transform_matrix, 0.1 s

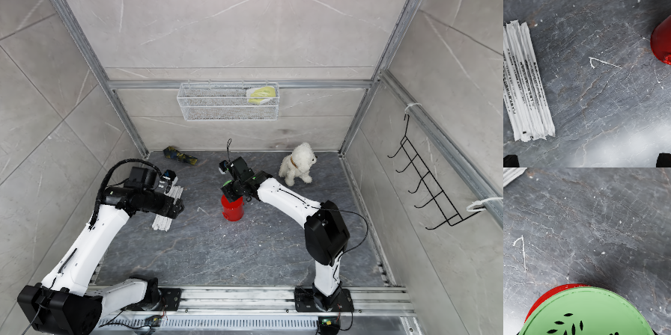R 369 31 172, 46 42 -79, 67 -74 -1, 66. L 272 249 209, 43 -16 -89, -34 -94 0, 94. Camera -121 -57 886, 65 1 -76, 0 -100 -1
right matrix: 0.588 0.667 0.457 0.369 0.520 -0.745 0.418 0.031 0.619 -0.008 -0.785 0.172; gripper: 0.066
left matrix: 0.837 -0.339 0.429 0.272 -0.300 -0.941 -0.159 0.249 0.457 0.004 -0.889 0.209; gripper: 0.094

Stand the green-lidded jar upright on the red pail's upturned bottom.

right matrix: 0.589 0.582 0.561 0.359 0.419 -0.813 0.403 0.032 0.691 -0.003 -0.723 0.187; gripper: 0.056
left matrix: 0.837 -0.339 0.429 0.272 -0.299 -0.941 -0.160 0.249 0.457 0.005 -0.889 0.209
